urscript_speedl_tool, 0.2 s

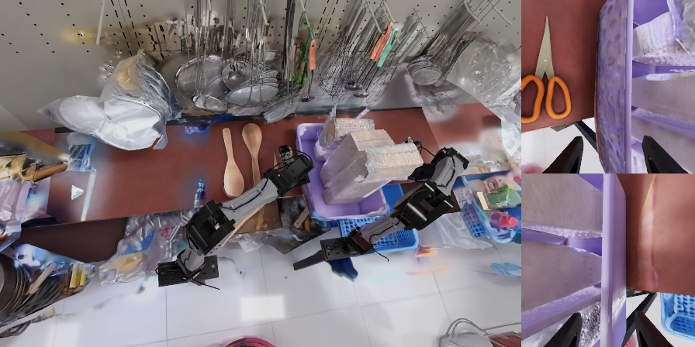R 618 953 456, -55 76 36, 83 55 10, 52. L 265 961 415, 45 76 47, 82 -56 11, 56. Camera 1121, 12 91 39, 99 -13 0

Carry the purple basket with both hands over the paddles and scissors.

speedl(in_tool([-0.001, 0.004, 0.001, 0.00, -0.01, -0.01]), a=5) # right
rq_move(111) # right
speedl(in_tool([0.003, 0.005, 0.001, 0.00, 0.00, 0.00]), a=5) # left
rq_move(100) # left
